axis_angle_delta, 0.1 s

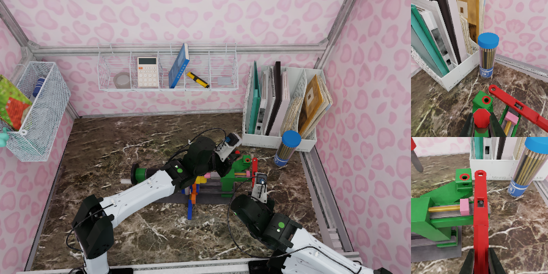R 228 -233 186, 83 -15 -54, -18 -98 0, 16. L 335 -174 261, 44 -81 -39, -88 -47 -2, 15. Camera -88 -45 979, 57 -3 -82, -5 -100 0

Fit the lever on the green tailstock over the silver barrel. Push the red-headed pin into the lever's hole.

right position: 0.1 0.0 -0.8; rotation: 0.71 -0.50 -0.50 0.9; gripper: 0.0
left position: 0.0 0.0 0.0; gripper: 0.0
